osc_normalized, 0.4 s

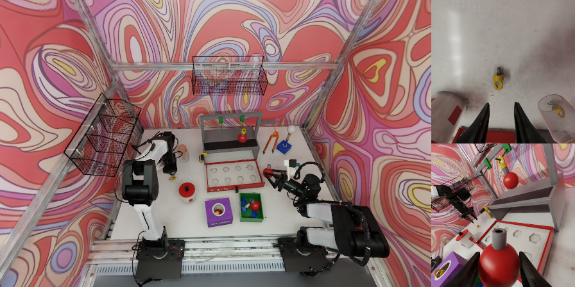R 287 -190 153, 66 75 -9, 61 -60 -51, 50. L 357 295 71, 2 1 -100, 98 18 2, 34. Camera -140 69 891, 64 -1 -77, -2 -100 -1

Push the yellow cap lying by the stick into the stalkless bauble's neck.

[0.000, 0.000, 0.000, 0.000, 0.000, 0.000, 0.01, 0.004, 0.004, -0.005, 0.001, -0.002, 0.016, 0.27]
